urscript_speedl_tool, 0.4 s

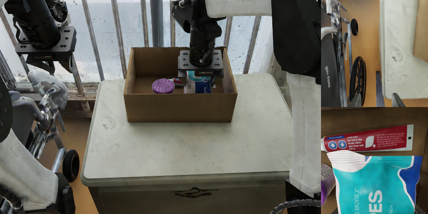R 93 481 570, 3 99 16, 100 -3 -5, 65. L -223 355 480, 0 97 26, 100 0 -1, 37. Camera 550, -2 71 71, 100 2 0

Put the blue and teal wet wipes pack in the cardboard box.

speedl(in_tool([0.001, -0.001, 0.001, 0.00, 0.01, 0.00]), a=5) # right
rq_move(96) # right
speedl(in_tool([0.000, 0.000, 0.000, 0.00, 0.00, 0.00]), a=5) # left
rq_move(153) # left
